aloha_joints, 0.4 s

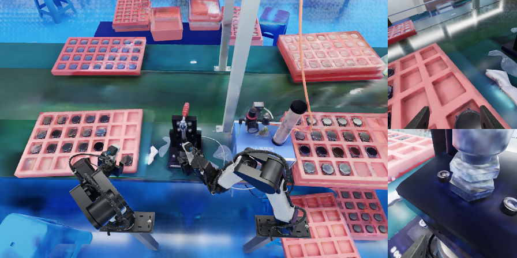R joints 62 120 47 49 24 10, 289 91 45, 75 55 -37, 59 -81 -1, 65. L joints 46 72 10 25 61 46, 265 372 89, 89 -33 -30, -40 -90 -20, 58. Camera -196 35 978, 56 2 -83, 3 -100 0
[0.802, 1.263, 0.169, 0.433, 1.056, 0.808, 0.61, 1.085, 2.090, 0.816, 0.860, 0.412, 0.180, 0.69]

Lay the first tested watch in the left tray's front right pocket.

[0.713, 1.158, 0.277, 0.026, 1.003, 0.685, 0.64, 1.085, 2.062, 0.811, 0.863, 0.416, 0.176, 0.70]
